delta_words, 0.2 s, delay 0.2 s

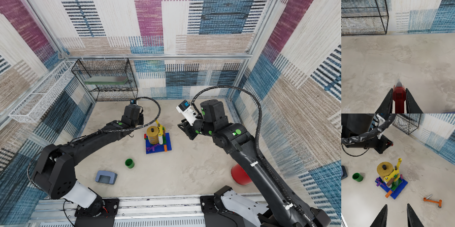R 44 478 323, -62 59 53, 66 2 75, 26. L -210 624 485, -5 58 81, 100 4 3, 17. Camera 794, -1 78 62, 100 1 0

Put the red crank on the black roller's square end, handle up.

R left 5 up 10 away 1 tipaway 2 ccw 2 tipleft 1 close 1 L right 51 up 52 near 38 tipnear 9 cw 12 close 17
